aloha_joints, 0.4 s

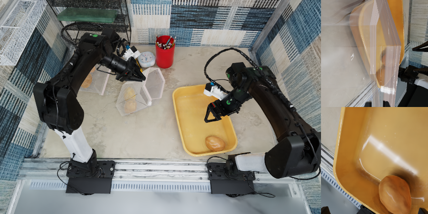R joints 9 79 71 -86 -22 -22, 189 -208 178, -16 36 -92, 48 -79 -39, 84. L joints -14 105 100 -75 51 -9, 329 92 235, -9 -78 -62, -11 -61 78, 8. Camera -108 20 832, 46 -1 -89, 1 -100 2
[-0.237, 1.840, 1.741, -1.315, 0.888, -0.152, 0.09, 0.163, 1.383, 1.231, -1.509, -0.391, -0.391, 0.89]

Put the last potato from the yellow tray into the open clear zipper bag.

[-0.237, 1.840, 1.741, -1.315, 0.888, -0.152, 0.00, 0.106, 1.312, 0.978, -1.446, -0.170, -0.810, 0.89]
